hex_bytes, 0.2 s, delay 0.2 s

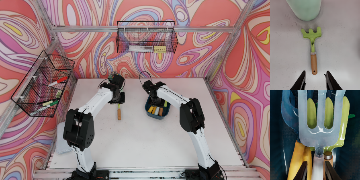R 161 840 558, 23 95 22, 93 -15 -32, 31. L -111 756 535, 2 92 39, 100 -3 1, 36. Camera 899, 0 77 64, 100 0 0

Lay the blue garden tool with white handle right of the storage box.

80980B82E808805800AD78008008008008008009F1
